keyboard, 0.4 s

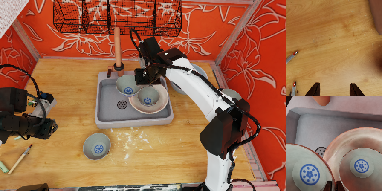R 23 537 429, -31 89 32, 94 23 26, 7. L -315 572 229, 8 93 37, 98 0 -21, 39. Camera 717, 5 83 56, 100 -7 0

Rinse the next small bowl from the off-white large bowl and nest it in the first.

R> a6 f10 q1 x7 L> x1
